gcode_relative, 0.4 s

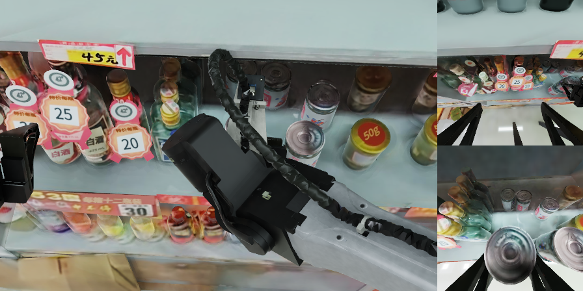R 278 -18 143, 77 -1 -64, -3 -100 -2, 51. L 189 247 306, 84 -2 -54, -3 -100 -1, 93. Camera -34 0 718, 47 2 -88, 5 -100 0

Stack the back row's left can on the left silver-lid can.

T1 G91 G1 X-1.1 Y1.2 Z-3.1 A-0.7 B0.3 C0.1 S10.8
